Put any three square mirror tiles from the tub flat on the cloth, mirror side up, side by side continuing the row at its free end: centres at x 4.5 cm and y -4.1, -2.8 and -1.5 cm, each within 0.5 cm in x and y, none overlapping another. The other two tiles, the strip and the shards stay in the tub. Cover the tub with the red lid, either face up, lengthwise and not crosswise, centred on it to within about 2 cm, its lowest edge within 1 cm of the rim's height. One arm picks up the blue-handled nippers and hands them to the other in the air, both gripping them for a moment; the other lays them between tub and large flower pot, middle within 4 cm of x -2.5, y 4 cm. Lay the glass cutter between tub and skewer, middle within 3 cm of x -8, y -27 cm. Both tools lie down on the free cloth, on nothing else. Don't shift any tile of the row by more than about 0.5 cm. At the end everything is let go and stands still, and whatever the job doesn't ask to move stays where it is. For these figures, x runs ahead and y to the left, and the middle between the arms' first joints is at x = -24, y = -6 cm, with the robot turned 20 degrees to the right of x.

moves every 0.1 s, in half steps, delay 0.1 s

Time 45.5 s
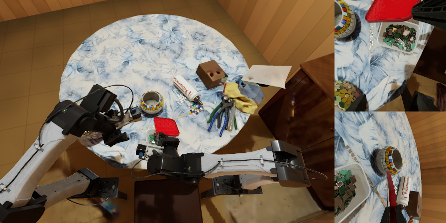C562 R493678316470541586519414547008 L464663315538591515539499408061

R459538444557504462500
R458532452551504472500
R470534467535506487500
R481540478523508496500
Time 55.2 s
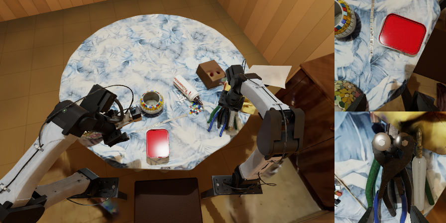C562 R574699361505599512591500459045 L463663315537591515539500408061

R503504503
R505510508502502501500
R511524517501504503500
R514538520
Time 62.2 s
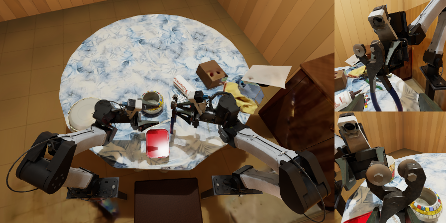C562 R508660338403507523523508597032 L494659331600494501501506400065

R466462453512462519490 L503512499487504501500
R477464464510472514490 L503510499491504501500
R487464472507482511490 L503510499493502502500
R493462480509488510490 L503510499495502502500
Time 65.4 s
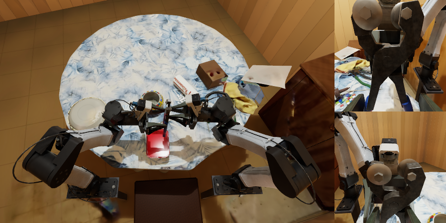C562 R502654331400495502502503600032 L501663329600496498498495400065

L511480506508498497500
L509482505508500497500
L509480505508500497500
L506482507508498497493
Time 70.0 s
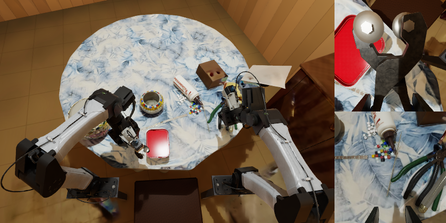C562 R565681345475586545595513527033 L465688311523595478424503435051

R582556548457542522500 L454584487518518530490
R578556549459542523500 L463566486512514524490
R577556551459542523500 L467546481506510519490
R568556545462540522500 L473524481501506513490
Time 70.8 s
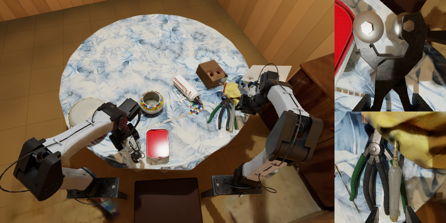C562 R589700359477595518594527478033 L461700313509599489419501442051

R500538511499502508500 L484508475494502504490
R496528500496502509500 L487506482495502502490
R494524493496502509500 L492502488
R493520491495502509500 L495502492
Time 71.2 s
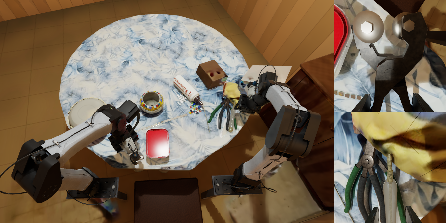C562 R591703362477595520594527478033 L460700311509599488418500442051

R493520489495502509500 L496502494
R493520489494500511500 L498500495
R492520488494500511500
R493518489495500509500
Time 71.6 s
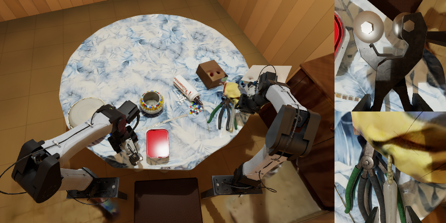C562 R591704362475595520593529477033 L459700310508599487418499443051

R493512489496500505500
R497508492
R499504497
hold
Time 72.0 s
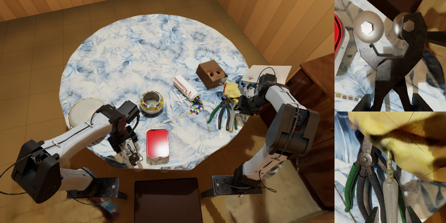C562 R590706361473595518592531476033 L459700310508599487418499443051

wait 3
R499506502 L501508503502502501490
R496512505500498500500 L500516506503506503490
R493520506 L498536510505508504490
R490524505500496500500 L497552514507510505490
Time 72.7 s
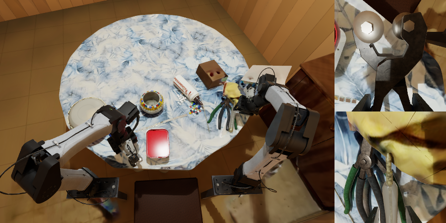C562 R590707362473595519592531476033 L459702310508599487417500444051

R488522504 L494562511503508508490
R488520504 L490564503501506509490
R488518504 L492556503502504507490
R486516503 L494546504502504507490
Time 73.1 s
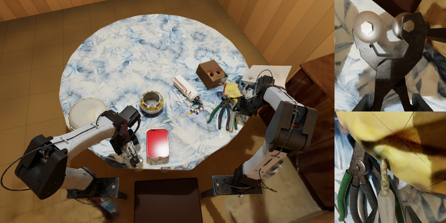C562 R590710363473594519592531477033 L459711310508599489416500446050

R487512499 L494536504500502506490
R491510496 L494532504500502506490
R493506497 L494522504500502506490
R492506499 L496516505
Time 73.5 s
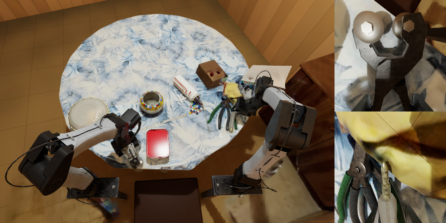C562 R589711363472594519592532477033 L459715310507599488416499446050

R492504499 L495510507
R492504499 L497510507
R496504499 L497510507
R500502500 L497510507
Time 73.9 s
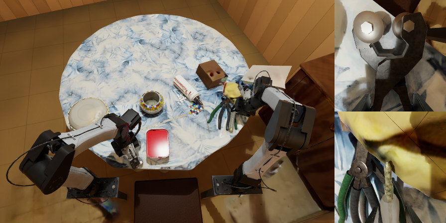C562 R588712363472594519592532478033 L459716310506599488416499447050

L498506506
L499502504
hold
hold
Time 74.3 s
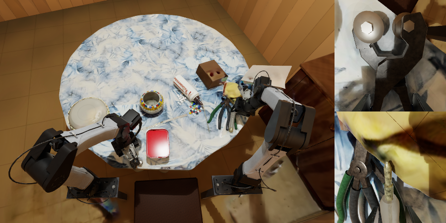C562 R588712363473594518592531478033 L458717311504599488415497447050

hold
hold
R500498500500498500494 L500500504503500499504
R500498500500500500494 L499500508
R500496500500500500488 L498500510
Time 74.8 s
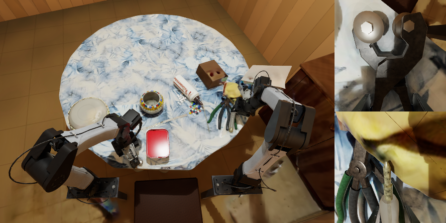C562 R588712363473595518592531478028 L459717311505599489415498447051

R500494500500500500488 L496500509
R502490501500500500488 L497498507500500500515
R504488500500500500489 L499498508500498500515
R506486502501500498494 L499498508500498500509
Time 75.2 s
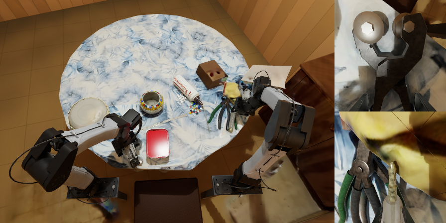C562 R588712363472594518592531478021 L458717311504599489414498448060

R506482502501500498494 L498498510
R506480502501500498494 L499496508
R506476507503500499504 L499494508
R507462511 L500492506
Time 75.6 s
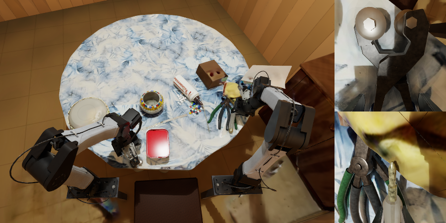C562 R588712361472595516592531477021 L459717312505599490415499448064

R508446514507500498500 L501490503
R495422513508500497500 L498490499
R484402509510500495500 L498488499
R443412491511496489500 L498488499
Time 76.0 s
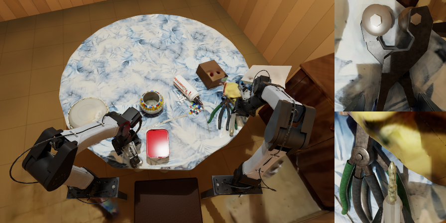C562 R586709359471595511592531476021 L459716313505599490415499448064

R409428476510494485500 L500486500
R380452450500494483500 L498484499
R372478426491500484500 L498482499
R376490421487504482500 L500466500
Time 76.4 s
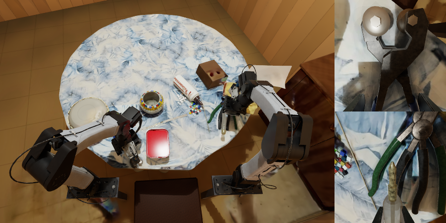C562 R565701352478597508596523486021 L459715313504599489415498448064

R380490422490508481500 L499450502
R391498433492510482500 L502420505
R401506439493512485500 L502402507506498496500
R436528459496514488500 L498398510505484493500
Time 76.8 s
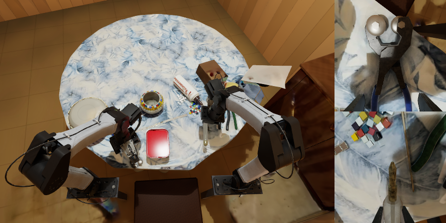C562 R545702341485599501598515490021 L458706312503599487415496448064

R463550473498516493500 L496406511505470491500
R490552488498514495500 L493422508502452490500
R498536489498510495500 L494432504499438487500
R501514496500506496500 L496436500496428483500
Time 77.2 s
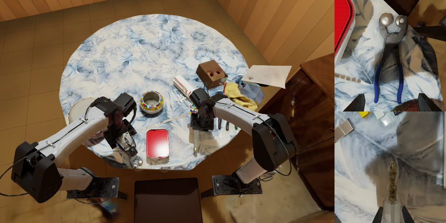C562 R537709336488599500598511486021 L456692314506599490423499436064

R502504501 L496436499494424483500
L498434499494422481500
L498434499494422481500
L496434499494422481500
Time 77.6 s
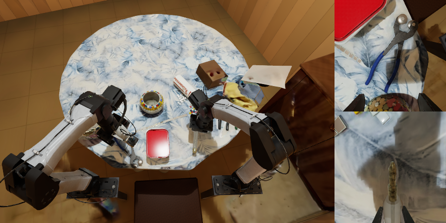C562 R537711336490599499598510484021 L454681316516599494455502411064

L497432497493420480500
L497436497492424482500
L499438497492426482500
L499448497494436483500
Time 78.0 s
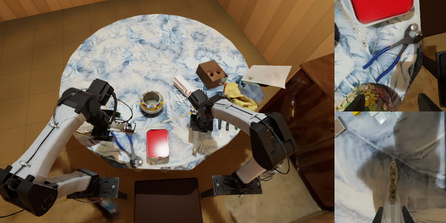C562 R538711336490600500598510484021 L452672318523597500490502401064

L500454496493444485500
L502464494494458487500
L505472493496468488500
L505482491497480490500
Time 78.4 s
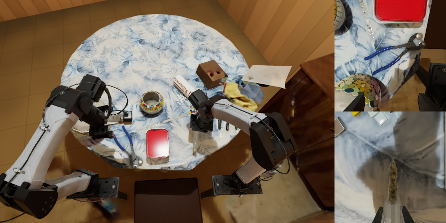C562 R538711336490600500598509484021 L451667319526597504511501401064

L506486489497488490500
L506488489498492493500
L505488491498494493500
L505488491498494493500
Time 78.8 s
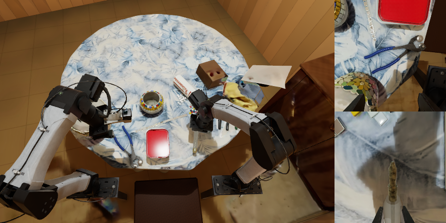C562 R538711336490600500598509484021 L451666318527596504517500401064

L505490493500496494500
L504494495
L503498497
hold
